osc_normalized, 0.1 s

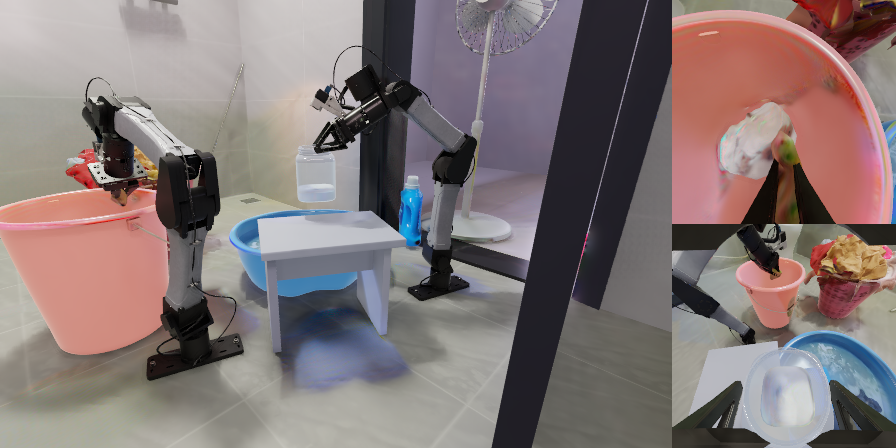R 116 0 444, 30 79 -53, 94 -34 1, 92. L 247 474 333, 54 20 -82, 40 -92 4, 14. Camera -700 341 533, 85 -41 -32, -43 -90 0

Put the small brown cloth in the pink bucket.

[-0.064, 0.057, -0.005, -0.003, 0.000, 0.030, -0.11, -0.015, 0.030, -0.066, -0.018, 0.023, 0.037, 1.00]
